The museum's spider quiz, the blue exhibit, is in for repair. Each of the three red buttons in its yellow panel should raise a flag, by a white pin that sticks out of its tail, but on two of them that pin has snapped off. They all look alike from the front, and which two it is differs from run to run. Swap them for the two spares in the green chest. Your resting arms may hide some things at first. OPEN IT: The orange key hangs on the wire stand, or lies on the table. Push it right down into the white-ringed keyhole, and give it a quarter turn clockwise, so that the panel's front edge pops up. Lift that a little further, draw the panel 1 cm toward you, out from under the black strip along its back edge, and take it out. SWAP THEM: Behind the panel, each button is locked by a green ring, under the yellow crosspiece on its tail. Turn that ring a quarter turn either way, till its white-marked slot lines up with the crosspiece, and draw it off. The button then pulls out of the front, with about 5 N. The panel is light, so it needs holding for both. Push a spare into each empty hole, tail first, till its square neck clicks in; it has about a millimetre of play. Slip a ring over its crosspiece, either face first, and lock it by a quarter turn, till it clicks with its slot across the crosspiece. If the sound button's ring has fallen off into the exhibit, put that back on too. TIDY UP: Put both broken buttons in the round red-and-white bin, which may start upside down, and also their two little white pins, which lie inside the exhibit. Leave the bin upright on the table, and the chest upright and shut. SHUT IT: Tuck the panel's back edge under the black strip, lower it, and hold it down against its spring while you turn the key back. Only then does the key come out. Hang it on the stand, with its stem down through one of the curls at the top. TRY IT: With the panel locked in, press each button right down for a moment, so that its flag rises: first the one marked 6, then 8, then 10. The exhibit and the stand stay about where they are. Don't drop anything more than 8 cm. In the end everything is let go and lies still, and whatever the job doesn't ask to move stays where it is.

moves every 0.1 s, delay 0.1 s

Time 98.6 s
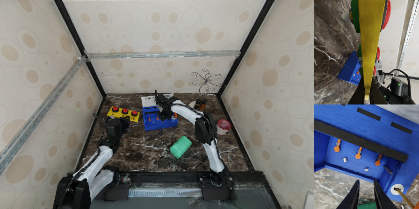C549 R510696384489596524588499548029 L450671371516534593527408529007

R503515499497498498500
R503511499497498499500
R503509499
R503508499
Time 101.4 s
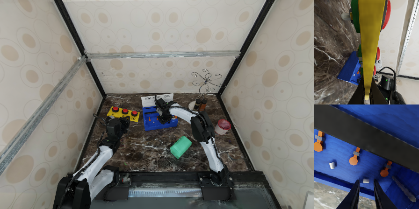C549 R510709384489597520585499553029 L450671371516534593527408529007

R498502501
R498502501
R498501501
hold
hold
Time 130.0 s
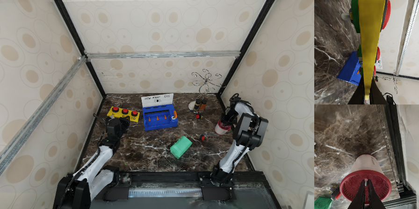C549 R623701371504600504592498460007 L450671371516534593527408529007

R497524499497500502500
R497521499497500502500
R497517500497499502500
R497515500497499502514
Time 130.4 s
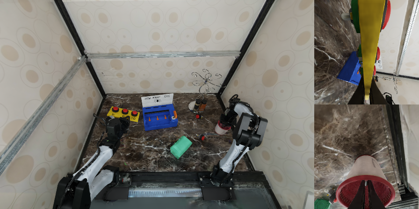C549 R623703371504600504592498460007 L450671371516534593527408529007

R497515500497499502514
R496515500497499502509
R497513499497500502500
R497508499
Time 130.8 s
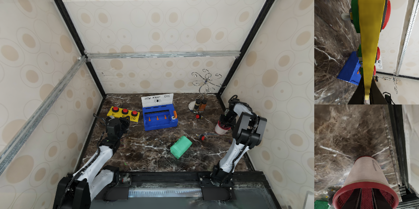C549 R623705371503600503592499460020 L450671371516534593527408529007

R498503499
hold
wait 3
L503500499500503504492
L506499498501506508492
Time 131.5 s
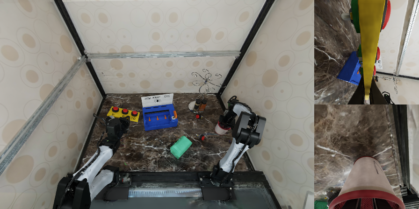C549 R622707371502600502592499460020 L450671371516534593527408529007

L508499496502509514492
L510498495503512518492
L512496493504514521492
L513494492505515523492
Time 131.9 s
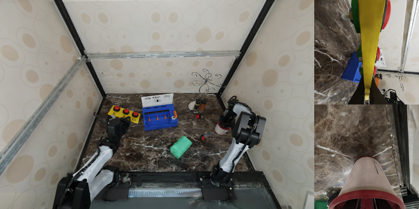C549 R622707371502600502592499460020 L451672370519536592539412526007

L514493492506515524492
L514492493506516524492
L514492493507516524492
L514491493507515523492
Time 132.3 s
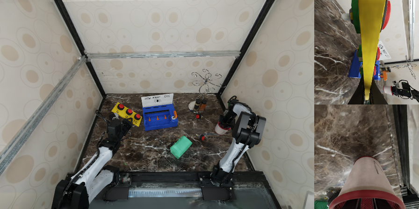C549 R622707371502600502592499460020 L454672368524537590558420517007

L515492492508516523492
L515491492508516523492
L515491492508515523492
L515490491509515523492
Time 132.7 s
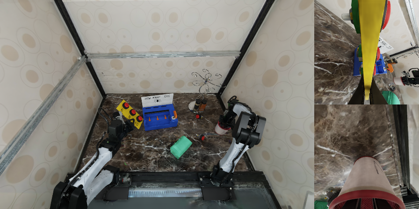C549 R622707371502600502592499460020 L459671365530538587577436502007

L515490491509515523492
L514491491509515523492
L514491491509515522492
L515491491510515522492
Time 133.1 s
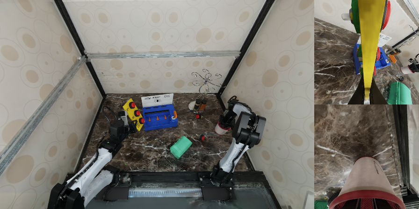C549 R622707371502600502592499460020 L464670362536539585588454484007

L515491491510515522492
L515490491511515522492
L514490491511515521492
L514490491512514521492
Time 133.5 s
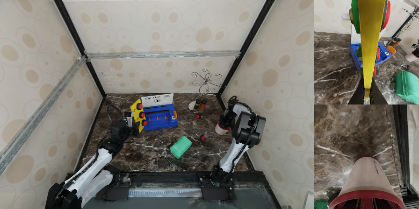C549 R622707371502600502592499460020 L470669359542541581591474466007

L514490491512514521492
L514490491512514521492
L513490492512514520492
L513490492513514520492
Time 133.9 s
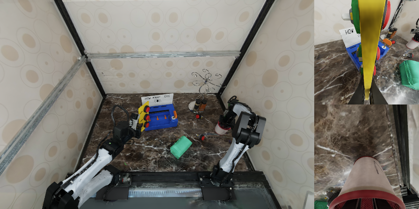C549 R622707371502600502592499460020 L475669356547542578587496450007

L514490491513514520492
L514490491513514520492
L514489491513514519492
L513490492513514519492
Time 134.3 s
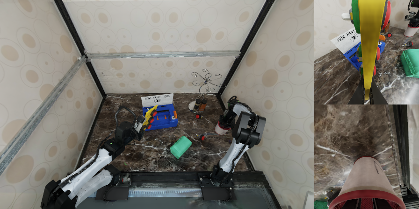C549 R622707371502600502592499460020 L480667352551543575576518438007

R500489500 L513491492513514519492
R500477500 L514493492513514519492
R499463500 L513494492513513518492
R499450503 L512494493512512517492
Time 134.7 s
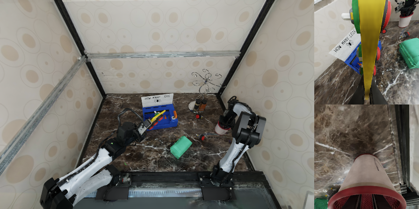C549 R622705370501600499592499460020 L485666349555543571560538430007

R499451502503500499500 L509494495510509513492
R488452495503500502505 L509493496510509512492
R479454489502500504505 L509494496510510512492
R475458488502500505500 L509494496509509511492
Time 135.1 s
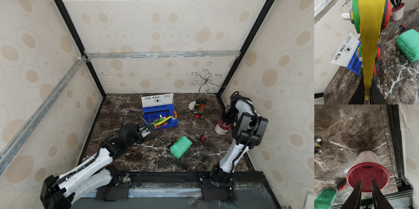C549 R621696371501600500592499460022 L488665347557544569547551428007

R470461488502501506505 L509494495509509511492
R466465486503501508505 L510493495509509510492
R463467484503502509500 L510494495509510511492
R460468482503502509505 L510494495509510511492
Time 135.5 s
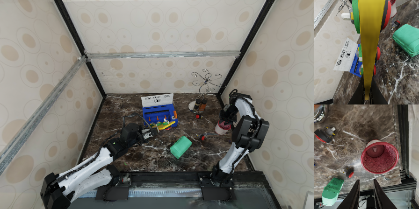C549 R611686366493600499592506461028 L491665345560545566531563429007

R459471479502502509505 L510494495510510511492
R458473478501502509500 L510494494510510511492
R471480485500502507500 L507495497507507507492
R472480485500502506500 L506494497507506507492
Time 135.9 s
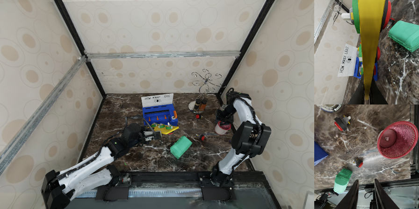C549 R599679361486599500591513461033 L494664343562546564516572433007

R470479484500503507500 L507494497508507508492
R463475481502502507500 L509493495509509509492
R472478484502502506500 L507494497507507506492
R472479484502502506508 L507495497507507507492
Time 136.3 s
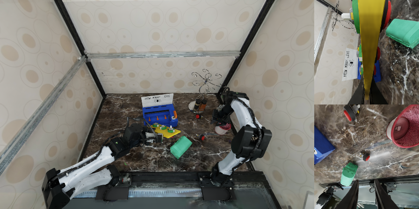C549 R591675358481598499590517460033 L496664342563546563507577437007

R470480484501503507508 L508495496507508507492
R463478481501502507500 L510494495508509509492
R471481484501502506500 L507494496506507506492
R472481484501503506500 L507495496507507506492
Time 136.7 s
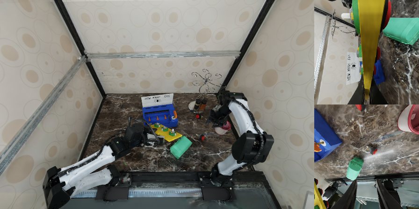C549 R580669353475597500589523461040 L498664341564547561494582443007

R470481484500503507500 L507496496508508507492
R463479481500502508500 L509496494509510508492
R472482485501502506500 L507495496506507506492
R472482485501503507508 L507494496507508506492
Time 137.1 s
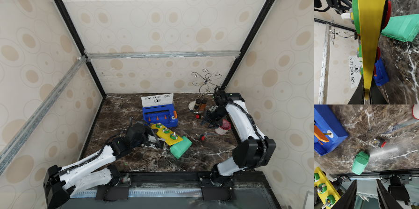C549 R570665348470595499588527460040 L500664340566547559484585450007

R469482485501504507508 L508494495507509507492
R462480482501503508500 L510495494509510508492
R472483487502503507500 L508496495506508506492
R473484488502504507505 L508496495506509506492
